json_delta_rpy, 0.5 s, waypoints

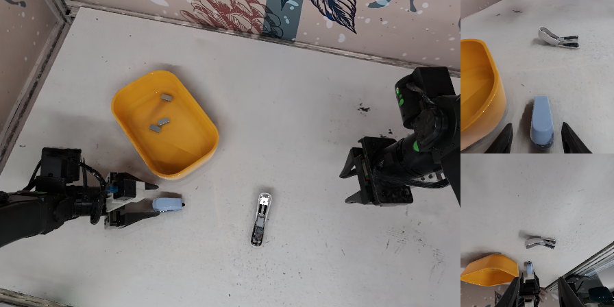R 358 -161 179, -11 32 -94, -96 -29 1, 41. L 292 194 42, 29 -85 -44, -95 -29 -7, 53. Camera 157 5 760, 35 7 -93, 21 -98 0

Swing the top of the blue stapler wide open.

{"right": {"position": {"x": 0.1, "y": -0.4, "z": -0.1}, "grip": 0.44}, "left": {"position": {"x": 6.9, "y": -5.5, "z": -15.9}, "rotation": {"roll": 1.7, "pitch": 0.5, "yaw": 0.5}}}
